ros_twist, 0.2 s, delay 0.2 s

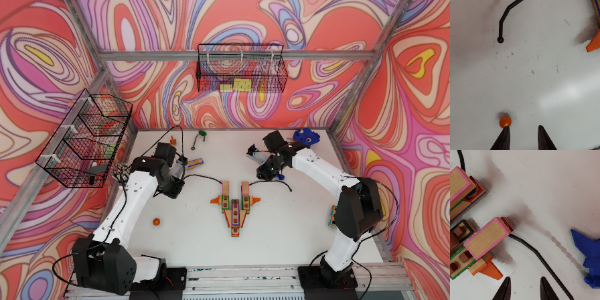R 360 -92 132, 21 31 -93, 76 -65 -4, 28. L 267 255 175, 24 -5 -97, -43 -90 -6, 27. Camera -116 69 891, 63 -1 -78, -1 -100 0

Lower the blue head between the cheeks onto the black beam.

right_twist: {linear: {x: 0.166, y: -0.231, z: 0.031}, angular: {x: 0.18, y: -0.05, z: -1.11}}
right_gripper: {position: 0.036}
left_twist: {linear: {x: 0.000, y: 0.000, z: 0.000}, angular: {x: 0.00, y: 0.00, z: 0.00}}
left_gripper: {position: 0.027}
